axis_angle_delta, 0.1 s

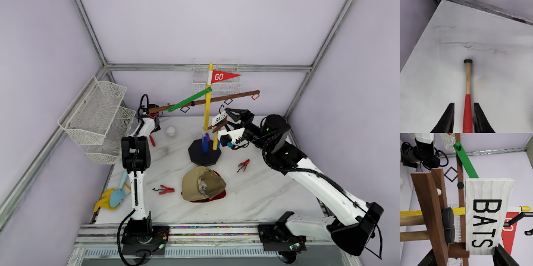R 326 -39 429, 72 69 -2, 7 -5 100, 57. L 570 381 72, 44 40 -80, 46 -87 -18, 24. Camera -130 74 885, 64 -2 -77, -1 -100 1

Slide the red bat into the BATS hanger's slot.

right position: 0.0 0.0 0.0; rotation: -0.28 -0.92 -0.28 0.1; gripper: 4.7
left gripper: 2.4
